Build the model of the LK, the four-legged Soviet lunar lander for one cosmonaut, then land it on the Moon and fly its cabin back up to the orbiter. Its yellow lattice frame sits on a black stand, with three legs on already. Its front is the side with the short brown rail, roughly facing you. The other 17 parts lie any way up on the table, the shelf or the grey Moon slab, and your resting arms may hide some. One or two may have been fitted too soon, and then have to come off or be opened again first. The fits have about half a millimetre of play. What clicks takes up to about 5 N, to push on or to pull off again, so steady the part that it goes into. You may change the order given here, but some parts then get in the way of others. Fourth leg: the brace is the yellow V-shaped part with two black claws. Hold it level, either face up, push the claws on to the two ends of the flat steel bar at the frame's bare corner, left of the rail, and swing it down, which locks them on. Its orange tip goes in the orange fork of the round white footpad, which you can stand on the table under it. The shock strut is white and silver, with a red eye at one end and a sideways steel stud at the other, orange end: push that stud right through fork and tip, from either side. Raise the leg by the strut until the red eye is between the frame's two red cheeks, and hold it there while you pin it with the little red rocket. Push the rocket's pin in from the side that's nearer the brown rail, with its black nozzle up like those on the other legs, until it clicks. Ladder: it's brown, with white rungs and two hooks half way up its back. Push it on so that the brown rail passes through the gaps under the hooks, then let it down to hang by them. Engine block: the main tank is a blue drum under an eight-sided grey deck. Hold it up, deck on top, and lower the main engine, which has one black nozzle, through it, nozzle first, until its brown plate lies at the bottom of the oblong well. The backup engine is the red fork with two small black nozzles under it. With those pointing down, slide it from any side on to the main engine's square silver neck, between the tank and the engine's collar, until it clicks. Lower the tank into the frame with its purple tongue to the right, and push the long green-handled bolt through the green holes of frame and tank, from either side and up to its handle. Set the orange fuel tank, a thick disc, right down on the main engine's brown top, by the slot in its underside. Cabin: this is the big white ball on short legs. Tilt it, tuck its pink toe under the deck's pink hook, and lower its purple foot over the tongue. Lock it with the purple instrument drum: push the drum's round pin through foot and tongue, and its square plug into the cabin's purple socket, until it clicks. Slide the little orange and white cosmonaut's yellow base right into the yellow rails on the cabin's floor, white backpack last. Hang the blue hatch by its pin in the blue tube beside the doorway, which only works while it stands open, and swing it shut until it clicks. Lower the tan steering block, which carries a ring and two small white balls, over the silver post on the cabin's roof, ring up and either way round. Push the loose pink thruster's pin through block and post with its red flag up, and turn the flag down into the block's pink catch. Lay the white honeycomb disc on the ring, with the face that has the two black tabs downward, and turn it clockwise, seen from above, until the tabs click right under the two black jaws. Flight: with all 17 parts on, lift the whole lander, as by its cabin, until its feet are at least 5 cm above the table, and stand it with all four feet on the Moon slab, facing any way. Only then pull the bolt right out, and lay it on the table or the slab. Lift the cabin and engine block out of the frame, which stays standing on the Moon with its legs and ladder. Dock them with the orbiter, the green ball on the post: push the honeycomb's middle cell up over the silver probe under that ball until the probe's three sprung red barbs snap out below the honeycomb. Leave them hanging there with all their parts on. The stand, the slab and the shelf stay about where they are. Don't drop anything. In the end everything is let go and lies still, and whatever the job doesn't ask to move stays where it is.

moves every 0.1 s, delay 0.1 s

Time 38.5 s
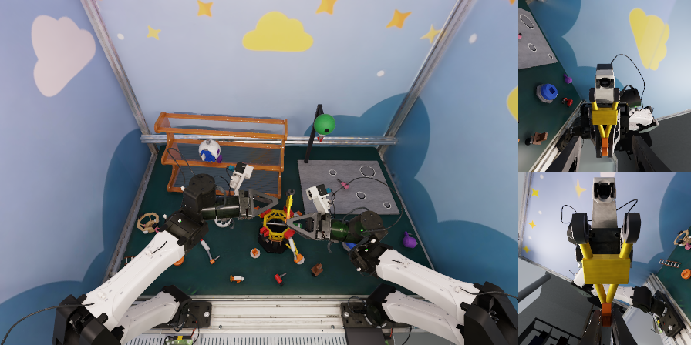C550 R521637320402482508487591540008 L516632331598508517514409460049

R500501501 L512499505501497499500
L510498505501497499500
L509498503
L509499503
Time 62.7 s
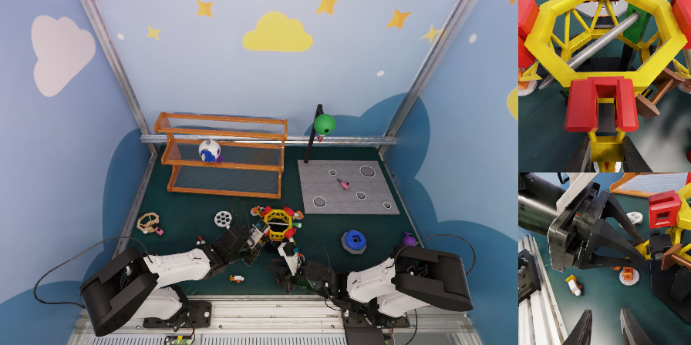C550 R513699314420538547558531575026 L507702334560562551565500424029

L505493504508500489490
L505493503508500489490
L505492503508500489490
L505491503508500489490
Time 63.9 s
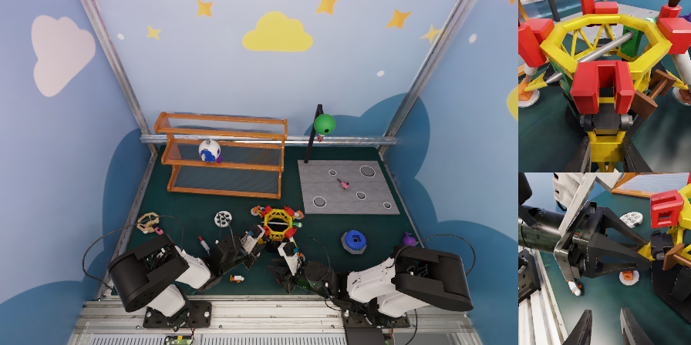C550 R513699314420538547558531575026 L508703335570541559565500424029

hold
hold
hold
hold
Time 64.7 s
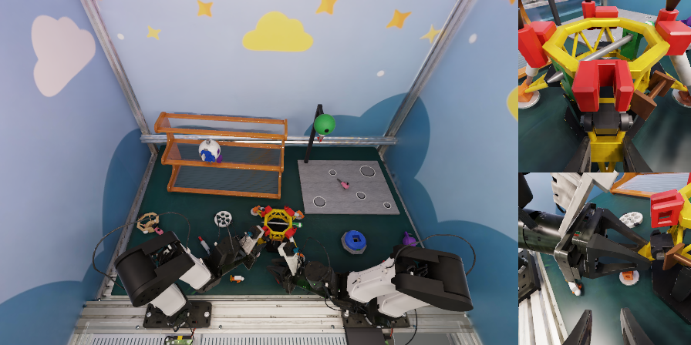C550 R513699314420538547558531575026 L508703335570539559565500424029

hold
L500501499500500500521
L500501499500500500521
L500501500500500500516
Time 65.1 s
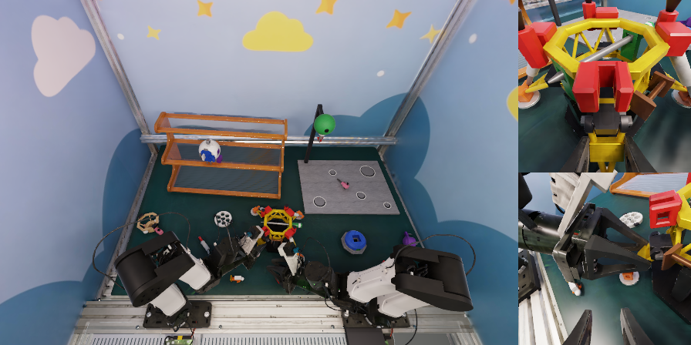C550 R513699314420538547558531575026 L508702335571538560565499424048

L499504499
L498507498498500502500
L498507498498500503500
L498508498498500503500
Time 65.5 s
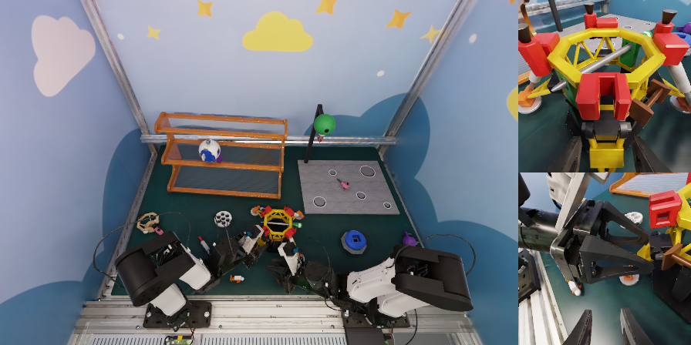C550 R513699314420538547558531575026 L508701336571536560565499424049

L498508498498500503500
L498508498498500503500
L498508498498500503500
L498508498498500503500
L498508498498500503500
L498508498498500503500
L498507498498500503500
L498506498498500503500
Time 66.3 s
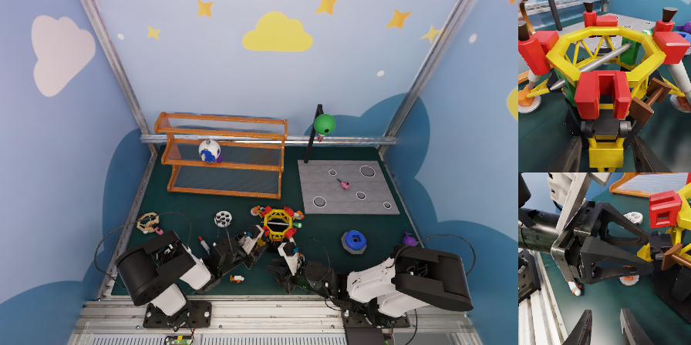C550 R513699314420538547558531575026 L508701336571537560565499424049

L498506499
L498504499
L498503500
L499502500
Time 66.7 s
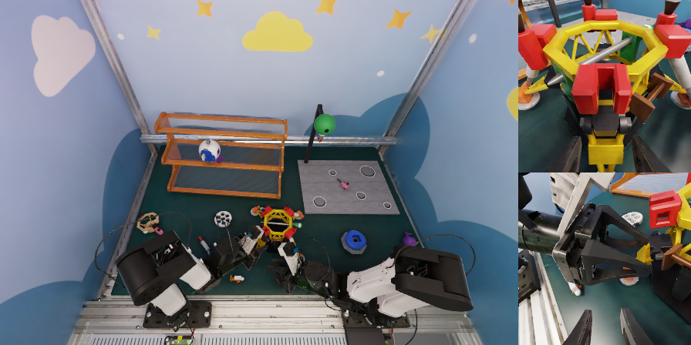C550 R513699314420538547558531575026 L508702335571538560565499424049

hold
L499502500
hold
hold
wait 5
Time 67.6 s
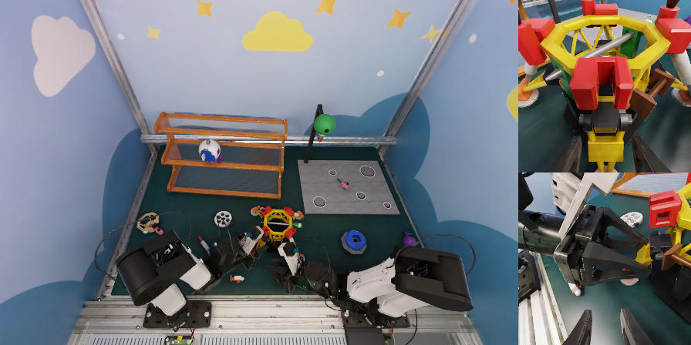C550 R513699314420538547558531575026 L508703335570540559565499424049

L501497501
L501497501
L501497501
L501498501
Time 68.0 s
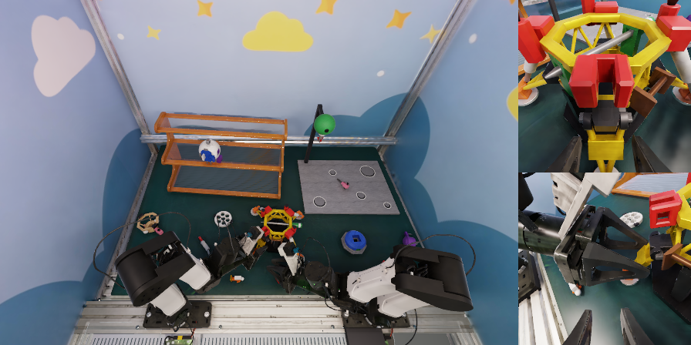C550 R513699314420538547558531575026 L508703335570540559565499424049

L501498501
R509510500497501494500 L497500497500500500500
R519520500495503488500 L494502494499500502500
R528518501493505486500 L489504491498501503500
R533512502493507486500 L486506489497501505500
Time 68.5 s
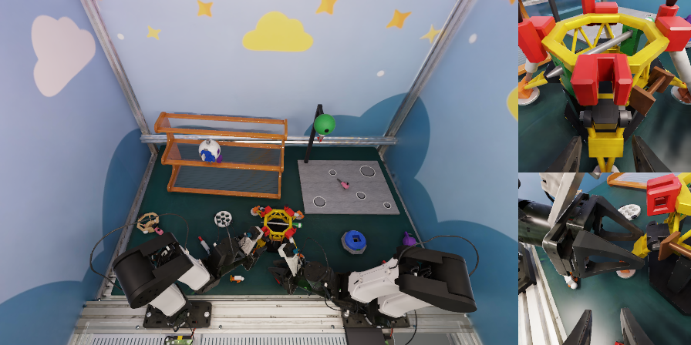C550 R517702313423545546561528574026 L507703334570540559565499424049

R537504505493509487500 L485510485496502508500
R541502507493510487500 L486513483496504511500
R543500507492511487500 L487514481497506514500
R544499507491512486500 L488516479497508516500
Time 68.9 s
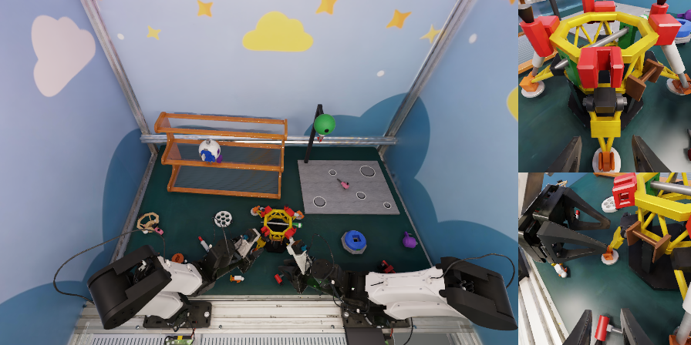C550 R527699314430552549568527568026 L503702331569544558564502423049

R545496506491511486500 L491516476498511520500
R546494505490511485500 L495515475499514522500
R548489506490512486500 L503510474501519524500
R548485505490511487500 L510504475503522524500
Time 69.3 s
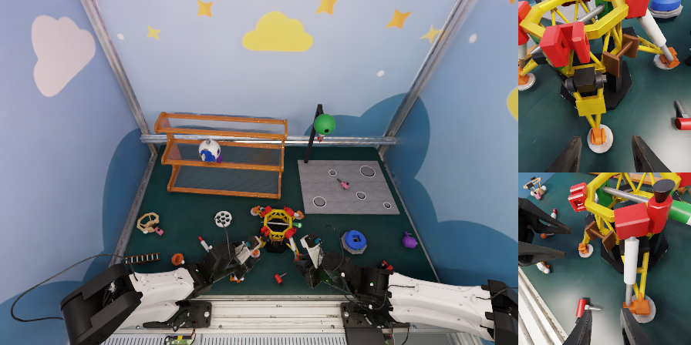C550 R539694317441561553578525558026 L502703324567554550553513416049

R545479507491512491500 L513501474503526525500
R543475509493512493500 L513501474503528525500
R533477508495510496500 L510503476502530524500
R525479507497507497500 L508506476501532524500
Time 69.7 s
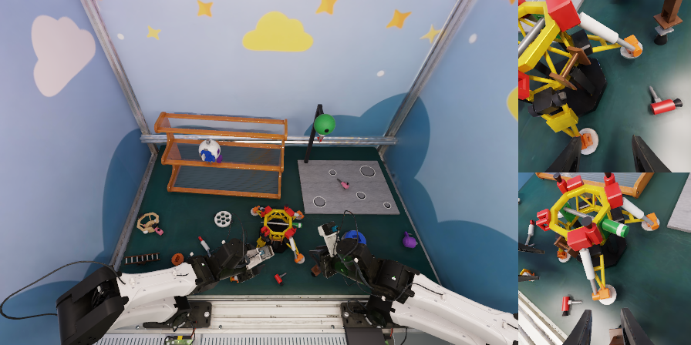C550 R551685322453566558587524543026 L508700318565566537526526407049

R514488502498503498500 L504509478499533523500
R507491500 L504507479499534521500
R502492498 L502505481498535520500
R501491499 L501505483497535519500
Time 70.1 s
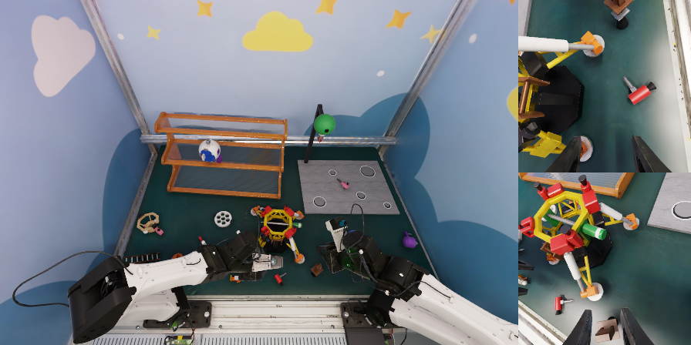C550 R555685322457569558589523539026 L511701314558579519491529405049

R500489501 L499504486496534518500
R499489501 L498505486495534518500
R499488502 L496505487494534517500
R499489502 L496504488494534517500
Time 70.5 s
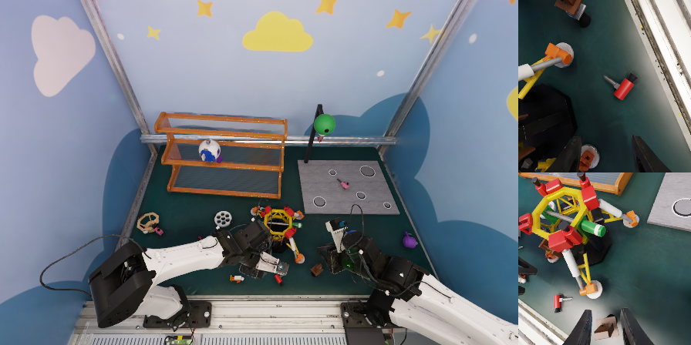C550 R555685322457570557589523539026 L513701313547588502458524412049

R499489502 L495504489493534517500
R499488502 L495503489493534517500
R499488502 L498504490493532516500
R499488502 L500504491494531515500
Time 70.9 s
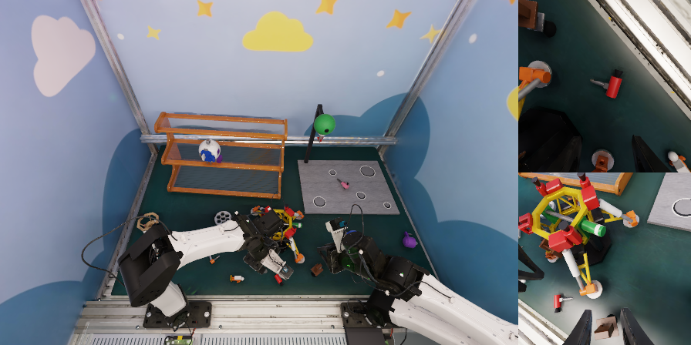C550 R555685322457570557589523539026 L515701314531594489431515429049

R499488502 L506508492495526512500
R499488502 L511512493495521510500
R499490502 L504518489495514509500
R500494501 L496520487495509509500
